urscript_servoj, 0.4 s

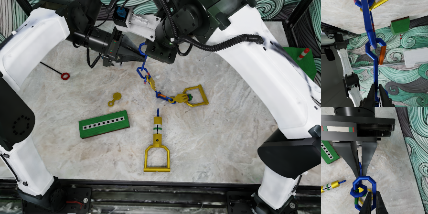R joints 42 112 130 -73 0 -36, 356 14 298, 42 38 -83, 90 -28 33, 6. L joints -15 115 105 -69 68 -91, 354 51 249, -17 -92 -35, 95 -25 19, 6. Camera -2 -18 698, 42 3 -91, 2 -100 -2
servoj([0.7335, 1.9633, 2.2605, -1.2698, 0.0006, -0.6319]) # right
rq_move(239) # right
servoj([-0.2568, 2.0077, 1.8334, -1.1996, 1.1934, -1.5844]) # left
rq_move(239) # left

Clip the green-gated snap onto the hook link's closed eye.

servoj([0.7331, 1.9588, 2.2600, -1.2596, -0.0019, -0.6347]) # right
rq_move(255) # right
servoj([-0.2931, 1.9745, 1.7791, -1.1091, 1.1819, -1.6612]) # left
rq_move(255) # left
